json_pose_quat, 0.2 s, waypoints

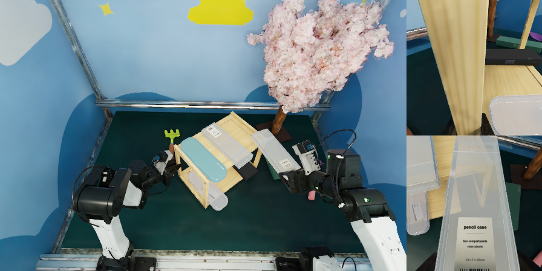R 241 -236 265, 69 33 -64, 42 -91 -2, 71. L 363 155 105, 63 -76 -16, -77 -64 1, 18. Camera -129 56 877, 64 -1 -77, 1 -100 1
{"right": {"position": [0.241, -0.236, 0.265], "rotation": [0.098, -0.886, -0.190, -0.412], "gripper": 0.071}, "left": {"position": [0.363, 0.155, 0.105], "rotation": [0.280, 0.692, -0.319, 0.584], "gripper": 0.018}}

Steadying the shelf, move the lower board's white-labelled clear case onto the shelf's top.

{"right": {"position": [0.271, -0.218, 0.278], "rotation": [0.117, -0.866, -0.235, -0.426], "gripper": 0.057}, "left": {"gripper": 0.000}}
